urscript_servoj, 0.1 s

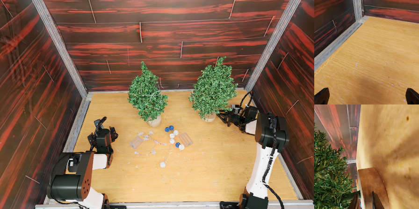R joints -13 135 72 34 -64 64, 521 -314 35, 64 74 -22, -15 -15 -98, 18. L joints 0 89 23 42 -25 -9, 377 369 86, 83 41 -37, 42 -91 -5, 91. Camera -122 47 879, 65 1 -76, -1 -100 -3
servoj([-0.2320, 2.3607, 1.2505, 0.6010, -1.1164, 1.1185]) # right
rq_move(204) # right
servoj([0.0040, 1.5482, 0.3959, 0.7312, -0.4286, -0.1488]) # left
rq_move(0) # left

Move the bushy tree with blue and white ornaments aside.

servoj([-0.2100, 2.3056, 1.1416, 0.7259, -1.0222, 1.2134]) # right
rq_move(205) # right
